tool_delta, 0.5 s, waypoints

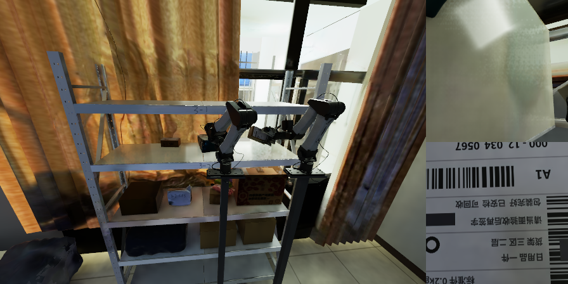R 374 316 1058, -69 26 67, 27 -77 58, 82. L 110 353 973, 60 47 66, 56 -83 8, 92. Camera 449, 0 33 95, 100 -1 0

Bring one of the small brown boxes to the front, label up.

R464474497496452565495 L550427408555523559501
